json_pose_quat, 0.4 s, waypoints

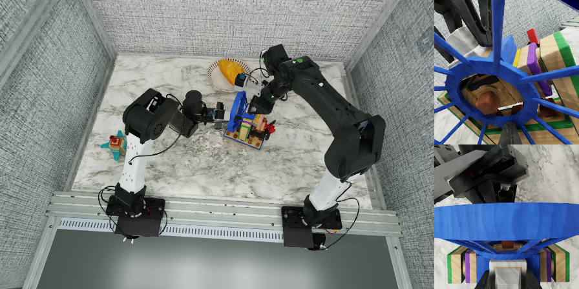R 326 -83 192, 12 42 -90, 95 -32 -2, 30. L 333 -45 112, -4 -100 -3, -86 5 -51, 0. Camera -173 11 865, 46 3 -89, 6 -100 0
{"right": {"position": [0.326, -0.083, 0.192], "rotation": [0.139, -0.795, -0.564, -0.175], "gripper": 0.030}, "left": {"position": [0.333, -0.045, 0.112], "rotation": [0.357, 0.345, -0.630, 0.597], "gripper": 0.000}}

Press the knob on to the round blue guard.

{"right": {"position": [0.326, -0.083, 0.194], "rotation": [0.140, -0.793, -0.566, -0.176], "gripper": 0.041}, "left": {"position": [0.333, -0.045, 0.113], "rotation": [0.357, 0.344, -0.629, 0.599]}}
